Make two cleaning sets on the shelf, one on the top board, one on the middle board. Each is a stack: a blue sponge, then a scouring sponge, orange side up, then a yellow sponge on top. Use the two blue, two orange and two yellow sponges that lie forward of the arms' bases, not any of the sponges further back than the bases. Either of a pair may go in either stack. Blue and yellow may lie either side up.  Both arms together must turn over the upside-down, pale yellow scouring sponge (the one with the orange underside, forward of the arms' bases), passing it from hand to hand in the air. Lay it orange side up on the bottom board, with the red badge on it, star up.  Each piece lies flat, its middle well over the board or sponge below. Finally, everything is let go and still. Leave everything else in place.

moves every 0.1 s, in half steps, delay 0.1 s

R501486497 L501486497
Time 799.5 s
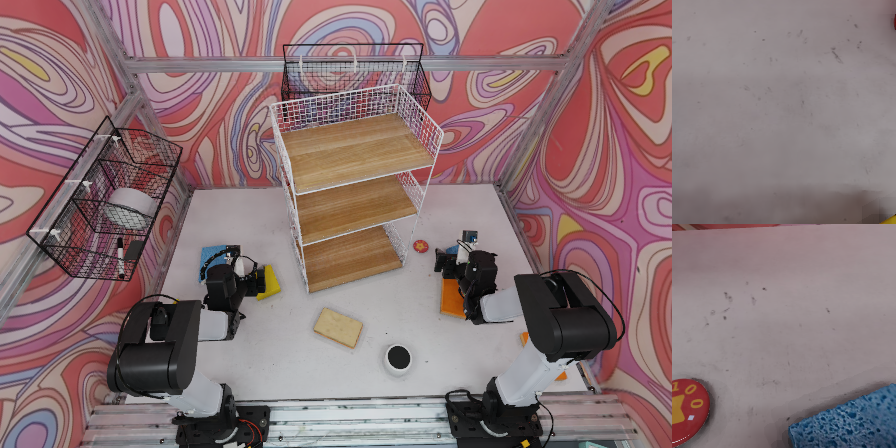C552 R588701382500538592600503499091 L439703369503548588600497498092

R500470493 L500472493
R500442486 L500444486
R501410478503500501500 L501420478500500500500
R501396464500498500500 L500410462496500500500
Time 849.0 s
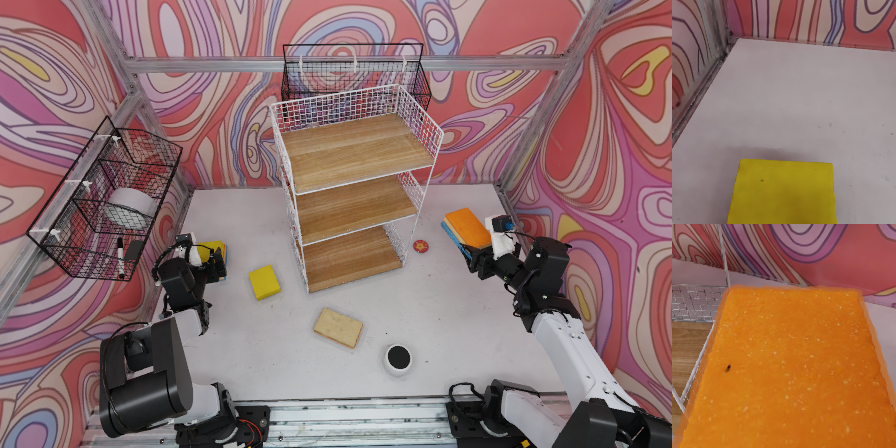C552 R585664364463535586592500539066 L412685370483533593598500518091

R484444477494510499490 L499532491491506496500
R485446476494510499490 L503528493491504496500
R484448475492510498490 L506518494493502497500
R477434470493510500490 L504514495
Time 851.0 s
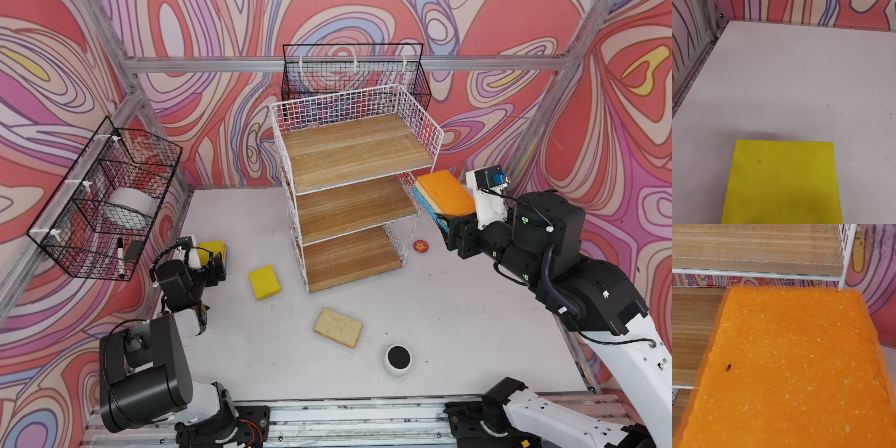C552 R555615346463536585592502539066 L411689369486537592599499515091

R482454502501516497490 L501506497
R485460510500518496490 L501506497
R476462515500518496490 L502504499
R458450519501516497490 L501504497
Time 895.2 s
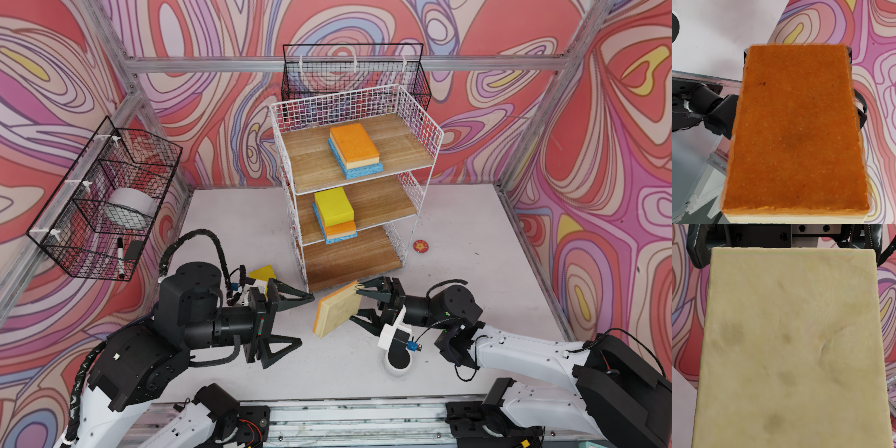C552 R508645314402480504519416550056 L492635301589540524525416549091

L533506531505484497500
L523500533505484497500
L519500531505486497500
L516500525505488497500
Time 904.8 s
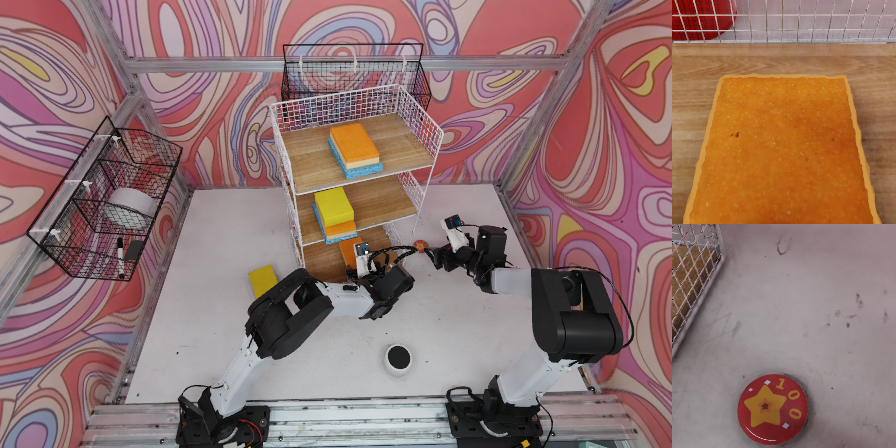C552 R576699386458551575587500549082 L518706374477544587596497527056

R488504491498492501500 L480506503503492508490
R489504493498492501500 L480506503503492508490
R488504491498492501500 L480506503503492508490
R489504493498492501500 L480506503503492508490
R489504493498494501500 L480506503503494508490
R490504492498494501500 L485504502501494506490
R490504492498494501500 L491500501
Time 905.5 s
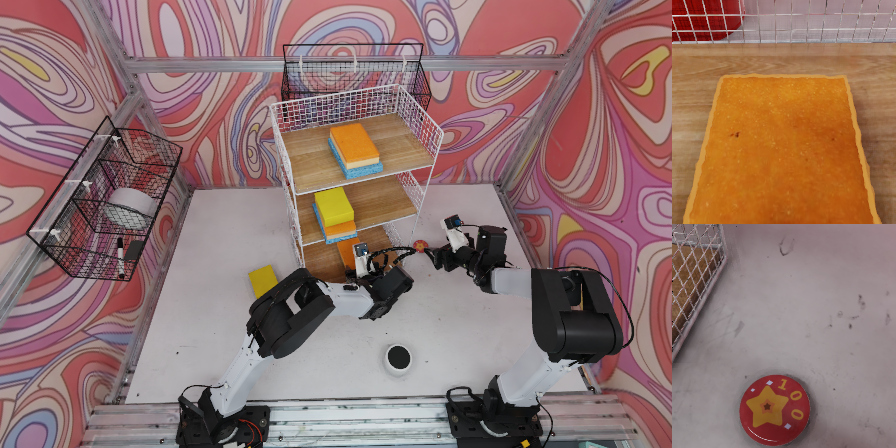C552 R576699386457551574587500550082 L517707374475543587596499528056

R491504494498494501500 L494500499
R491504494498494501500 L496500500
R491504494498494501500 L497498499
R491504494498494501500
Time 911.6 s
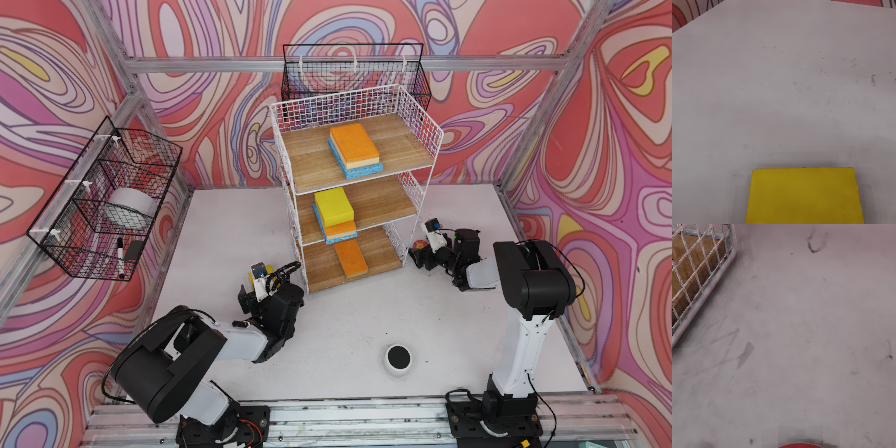C552 R566712396451546574584501555082 L451697355457533584590504544091

R512532493488506496500 L515506512505508492500
R514534492487506494500 L515500509505508492500
R514532492487506494500 L514496508505508492500
R514534492488506496500 L513496506505508492500
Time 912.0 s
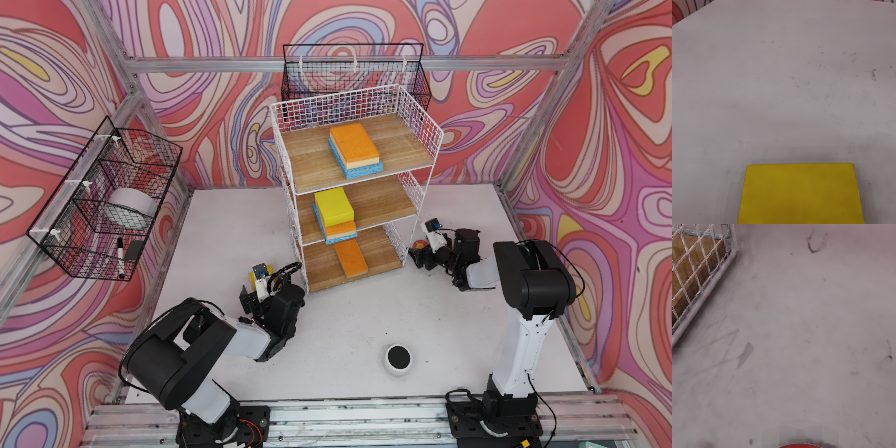C552 R566712396451546574584501555082 L451699356457533584589504544091

R511534491488506496500 L513496506505508492500
R514532492488506496500 L513498506503508493500
R514534492488506496500 L512498504503508493500
R513534490488506496500 L512498504503508493500
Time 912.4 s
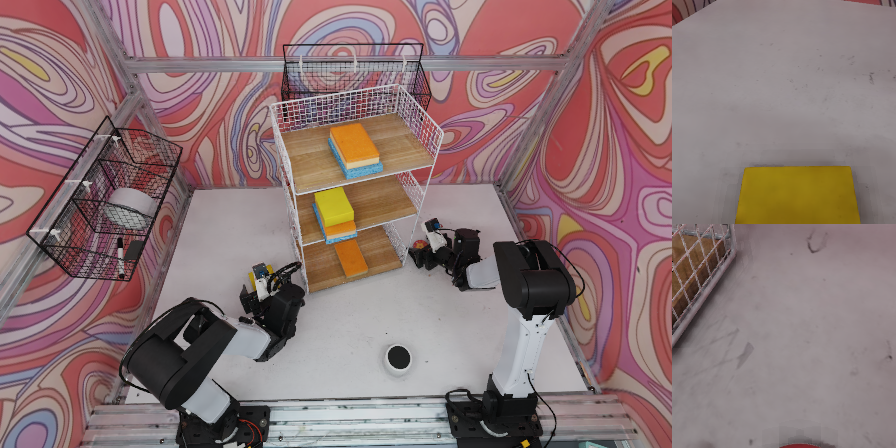C552 R566712396451546574584501555082 L451698356457532584589503544091

R513534490488506496500 L512498504503510493500
R511534491488506496500 L512498504503508493500
R512532493488506496500 L511500503501508494500
R511534491488506496500 L511500503501508494500
R514534492488506496500 L511500503501508494500
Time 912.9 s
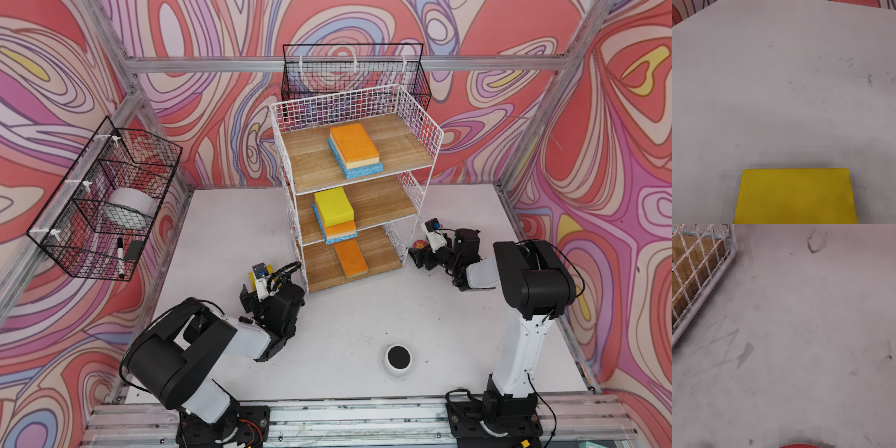C552 R566712396451546574584501555082 L451698356457532585590503544091

R513534490487506494500 L511500503501508494500
R511532491488506496500 L511500503501508494500
R514534492488506496500 L511500503501508494500
R514534492487506494500 L508500502501508494500
R513534490487506494500 L507500500501506497500
R514532492488506496500
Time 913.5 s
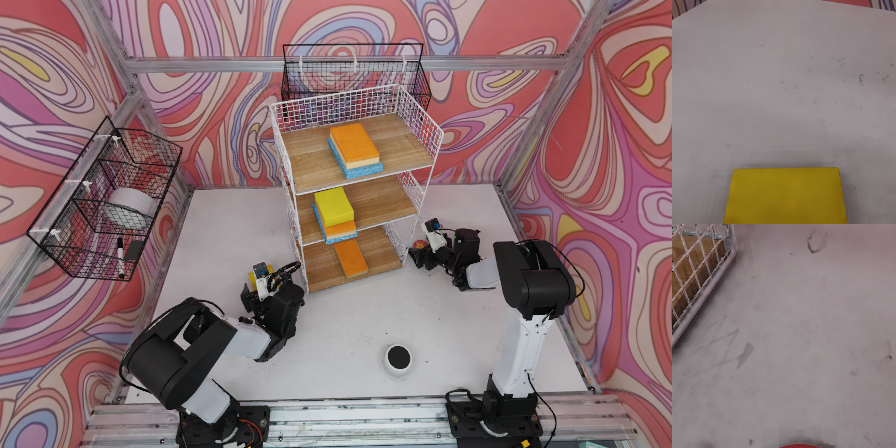C552 R566712396451546574584501555082 L453698357460532586591501542091

R513532490488506496500
R512532493488506496500
R512532493487506494460
R513534490487506494460
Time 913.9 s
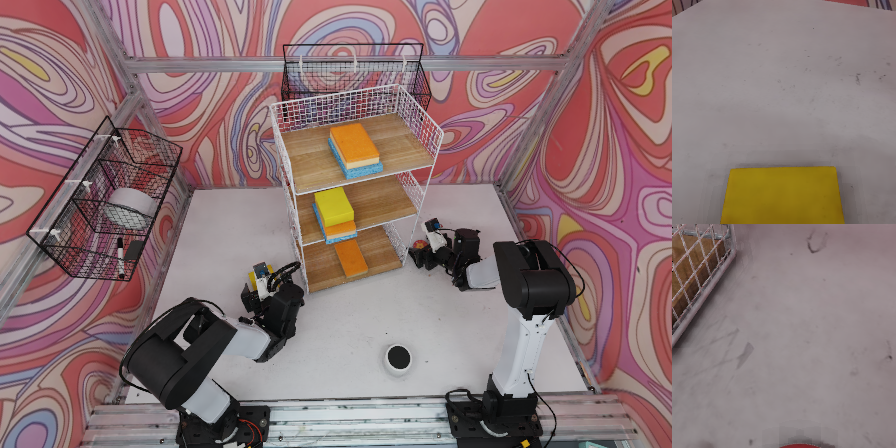C552 R566712396451546574584501555063 L453698357460532586591501542091

R513534490487506494467
R515534490488506496484
R515534490488506496485
R515534490488506496485
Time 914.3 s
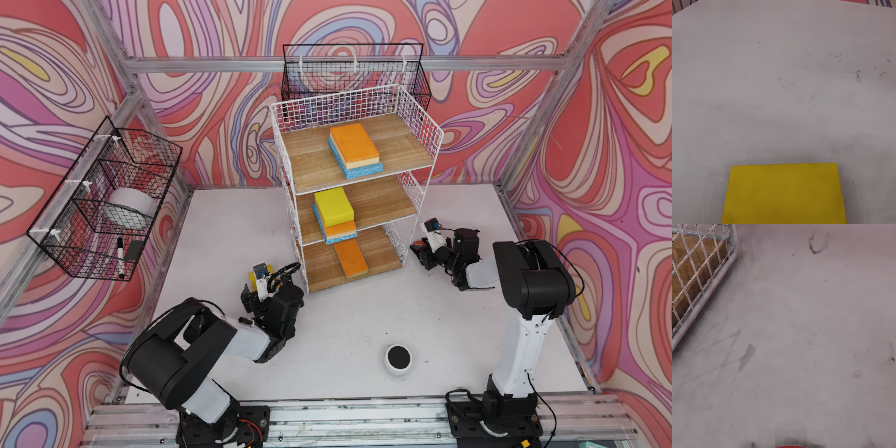C552 R566712396451546574583501555046 L453699356461533586591501541091

R515516490488506496490
R515500490488506496490
R517468485488508496490
R516436481490508495490
R519404455497514499490
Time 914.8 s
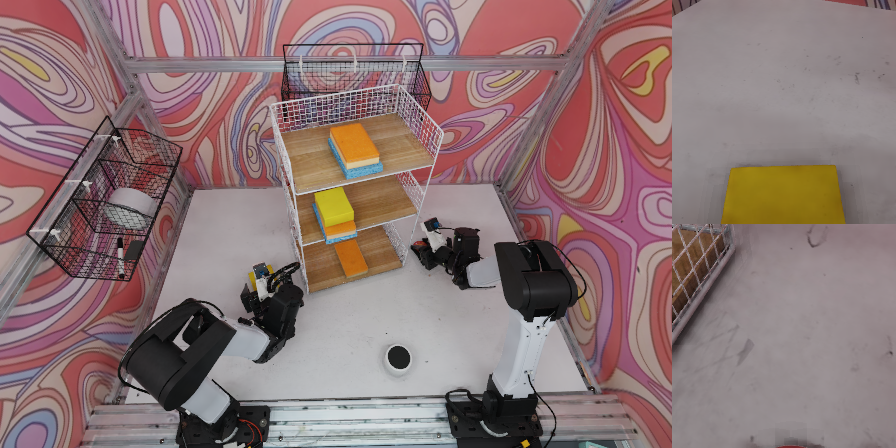C552 R567712395453550573584501554046 L453698356461532586591501541091

R522376437509520504490
R521388424517520508490
R516410427520520509490
R510438444519516507490
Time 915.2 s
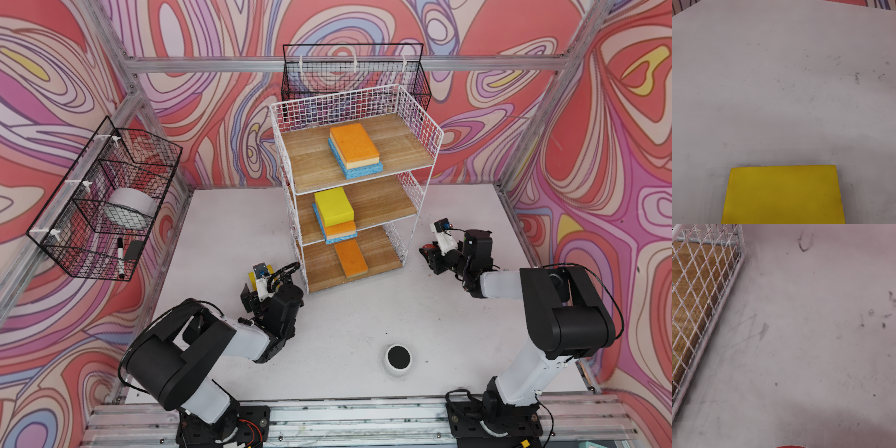C552 R570701383459551576588502547046 L453698356461532586591501541091

R506462449519512507490
R504470453523510507490
R501478445525510506490
R499466468526508505490
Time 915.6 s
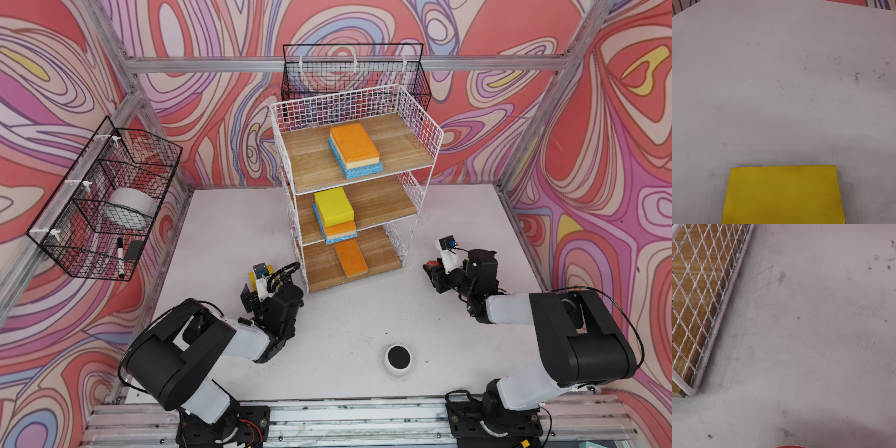C552 R571706368463553576591504542046 L453698356461532586591501541091

R489458474529508505490
R480454475533508508490
R472466459530508507490
R482460476529508508490
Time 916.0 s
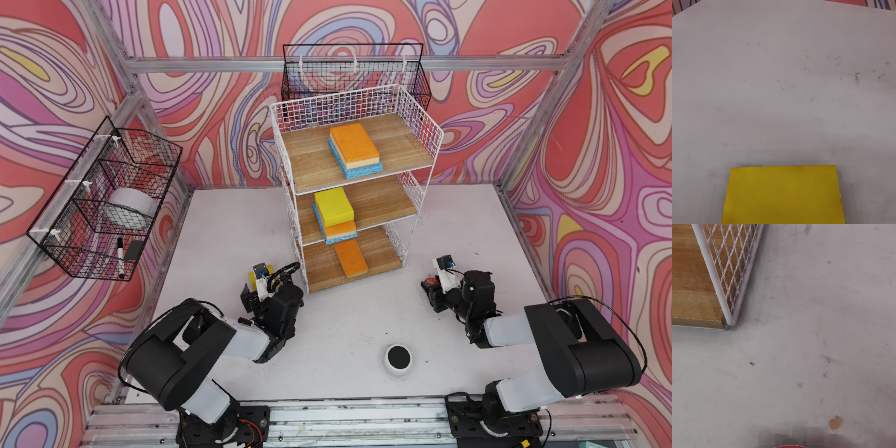C552 R568709359464553577591502541046 L453698356461532586591501541091

R467444497531510509490
R447430509532512510490
R425436500530512510490
R454444505525514510490
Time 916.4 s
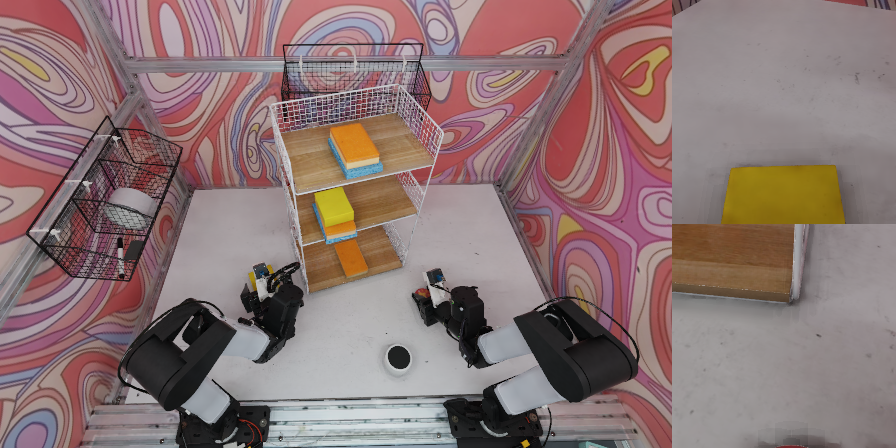C552 R559710352463550578590500543046 L453698356461532586591501541091

R462442519522520512490
R461440531519522512490
R431434533517518513490
R446438534517516513490
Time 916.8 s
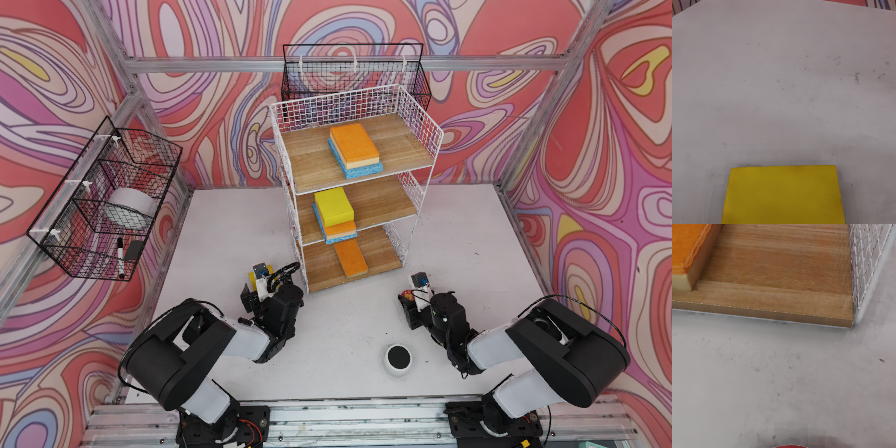C552 R547706352464545582591498542046 L453698356461532586591501541091

R452444537512518511490
R451452538508516509490
R433444544511516510490
R447448535511512510490
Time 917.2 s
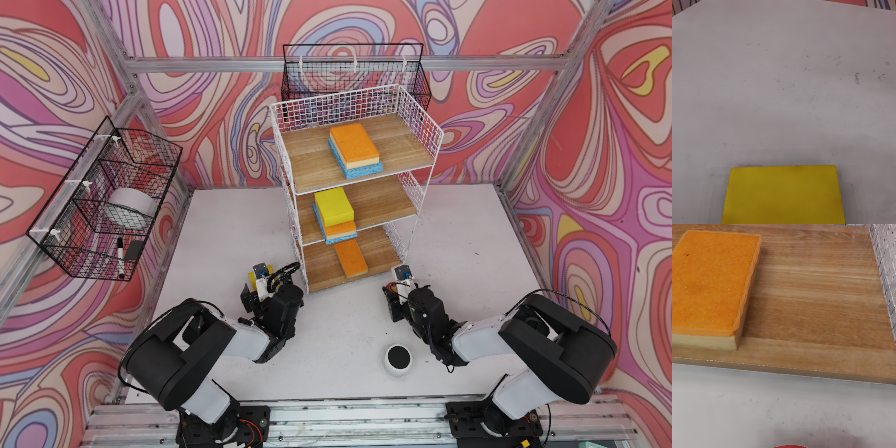C552 R539702355466543584592497539046 L453698356461532586591501541091

R452452540508512509490
R453454546508512509490
R436448556508512509490
R448450544509510511490
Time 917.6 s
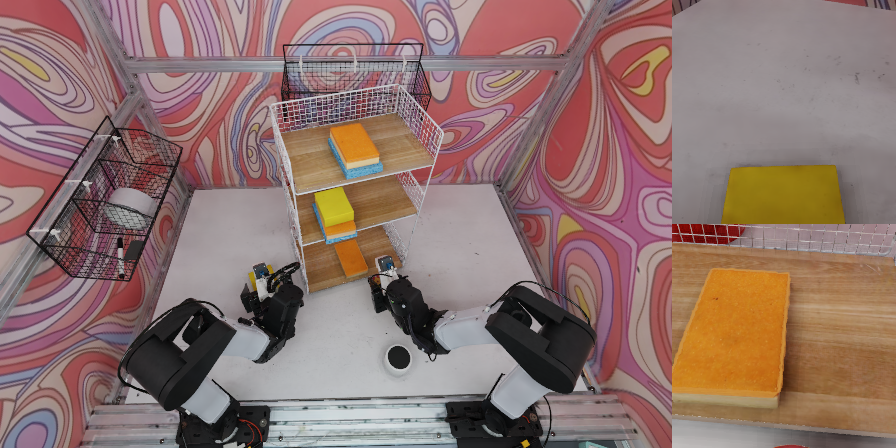C552 R527699361468542585593497537046 L453698356461532586591501541091

R453458550509508511490
R457466560506508510490
R447468570506508510490
R455462561509506511490
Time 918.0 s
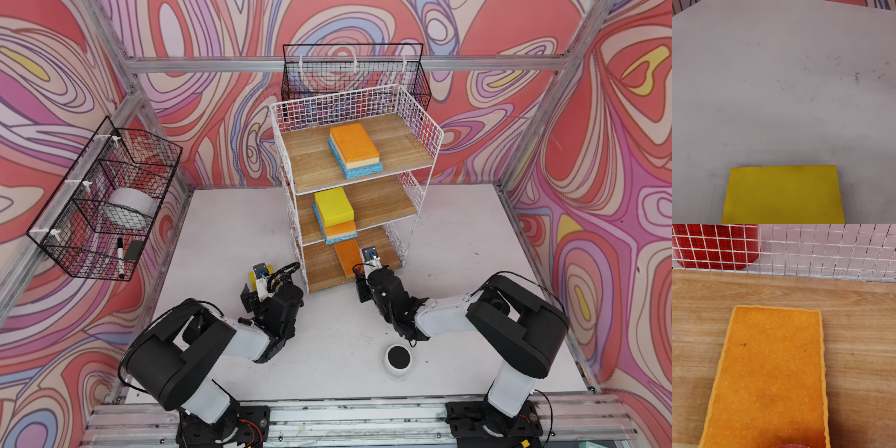C552 R520698367469542585593496536046 L453698356461532586591501541091

R471468556509506511490
R482478551508506509490
R484482554508506509490
R484480550509506511490
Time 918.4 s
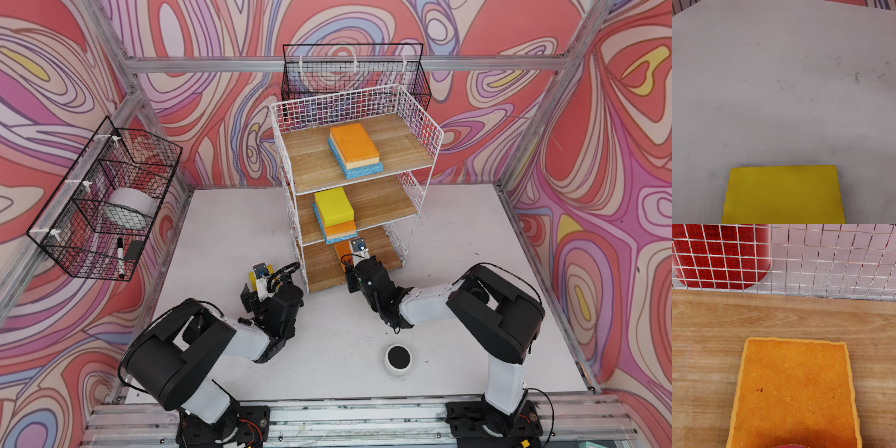C552 R515700373470542586594496535046 L453698356461532586591501541091

R484472543510504513490
R485468537510502513490
R489464535511502514490
R488464533511502514490
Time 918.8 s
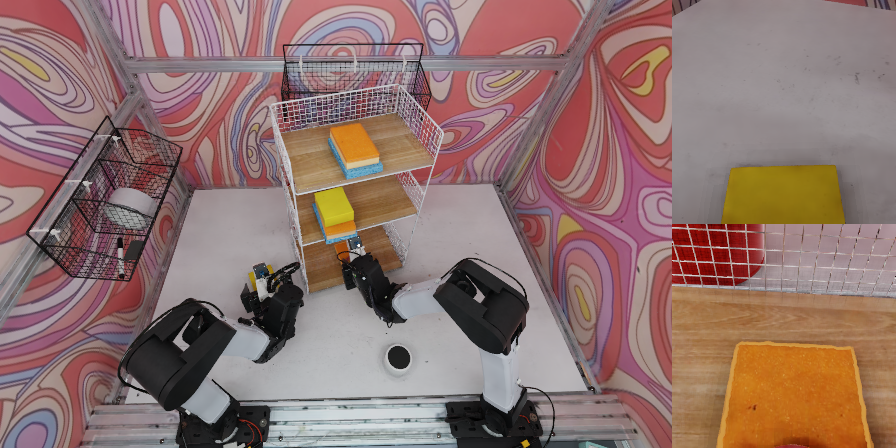C552 R514703377472544585594496533046 L453698356461532586591501541091

R485464533511500514490
R483464534513500513490
R485460533514500515490
R487458529514500515490
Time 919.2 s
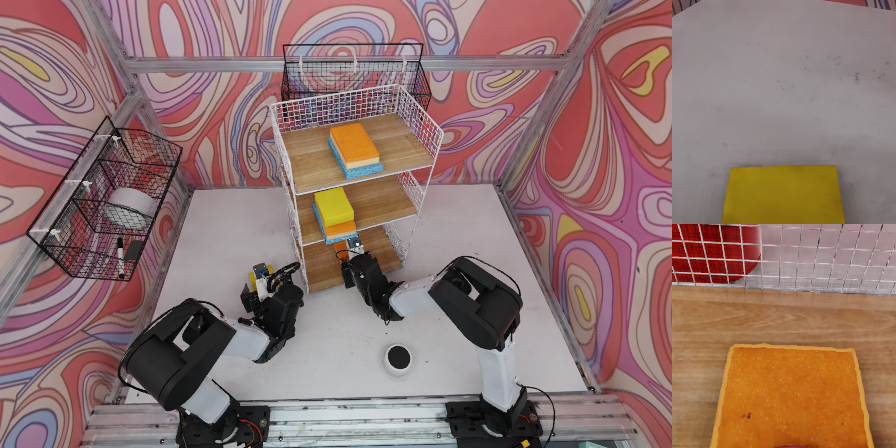C552 R513705379472544585594496533046 L453698356461532586591501541091

R489456524511500514490
R490454522511500514490
R490456522511500514490
R490456522511500514490
R490456522511500514490
R492456521513500513490
R491456520513500513490
R491456520513500513490
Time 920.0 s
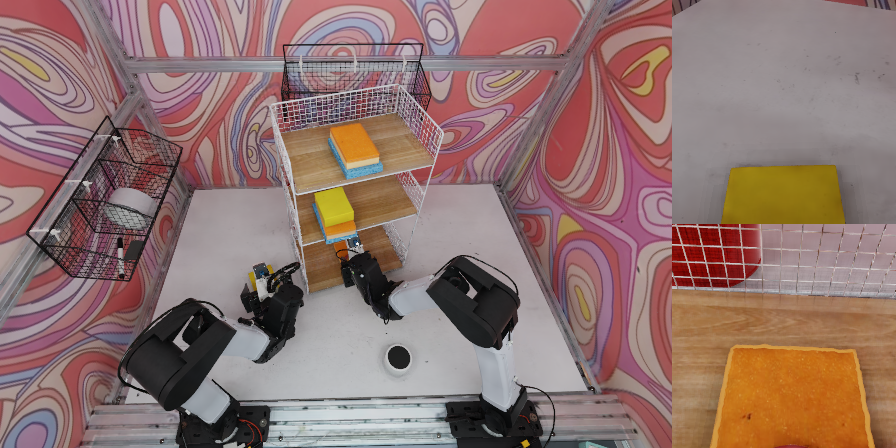C552 R513705380472543586594496533046 L453698356461532586591501541091

R491456520510500513490
R491456520510500513490
R491458520510500513490
R491458520510500513490
R491458520510500513490
R491458520510500513490
R491458520510500513490
R493458519512500511490
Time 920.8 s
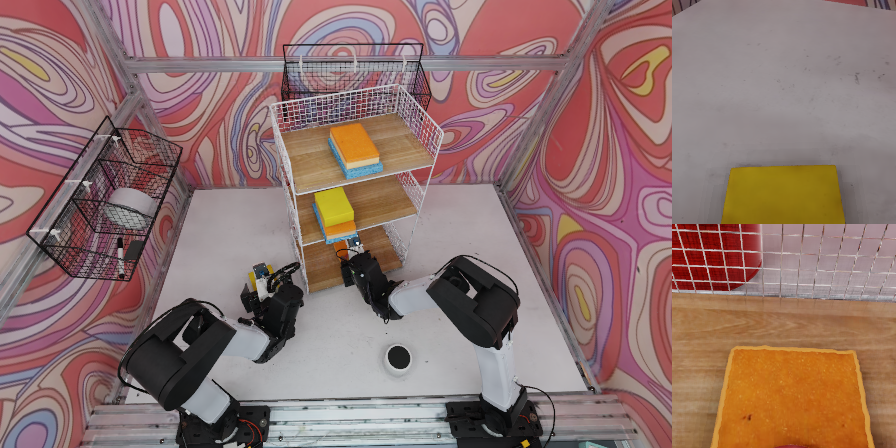C552 R513705380471543586594497533046 L453698356461532586591501541091

R492464514511500510490
R494472509507500507490
R493478504506500506490
R495480503505500504490
